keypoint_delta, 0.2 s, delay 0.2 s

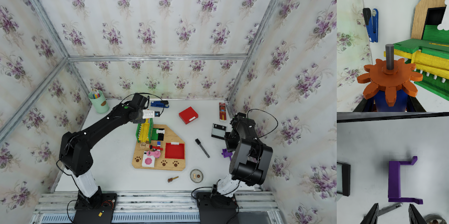R 355 788 387, 4 100 -1, -5 -1 -100, 41. L -157 684 553, 6 78 62, 2 62 -79, 43. Camera 887, 0 77 64, 100 0 0

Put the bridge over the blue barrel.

R500500500500500496500500504 L499501499500474532501528464
